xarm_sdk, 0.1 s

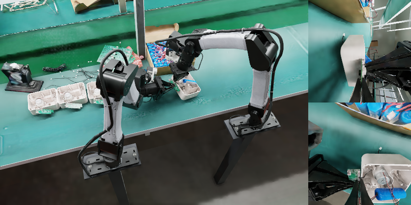R 272 -38 83, 6 25 -97, 25 -94 -23, 2. L 253 -15 66, 12 -96 -24, -9 -25 96, 2. Camera -443 269 1004, 55 -16 -82, -27 -96 0
right.set_servo_cartesian([272.2, -38.4, 83.4, -166.8, -6.9, 13.4])
right.set_gripper_position(20)
left.set_servo_cartesian([253.0, -14.7, 66.5, 104.1, -7.0, 5.6])
left.set_gripper_position(17)

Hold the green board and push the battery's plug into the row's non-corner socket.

right.set_servo_cartesian([274.9, -36.8, 84.3, -166.9, -7.2, 13.6])
right.set_gripper_position(0)
left.set_servo_cartesian([254.6, -13.9, 64.4, 104.9, -6.4, 6.7])
left.set_gripper_position(0)
